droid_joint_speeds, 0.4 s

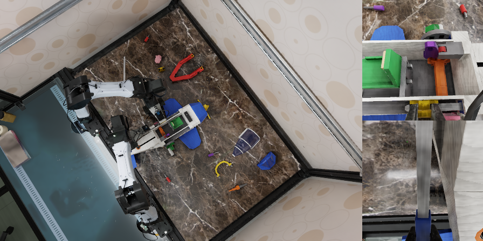R joints 73 115 92 -65 -2 76, 112 63 91, -4 3 -100, -7 -100 -2, 13. L joints -21 103 67 -37 46 68, 299 59 112, -8 -74 -67, -99 11 0, 14. Camera 262 -157 1346, 9 12 -99, 81 -59 0

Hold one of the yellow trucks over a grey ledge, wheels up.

[0.00, 0.00, 0.00, 0.00, 0.01, 0.00, 0.90, 0.00, 0.01, 0.02, -0.04, -0.01, 0.00, 0.73]
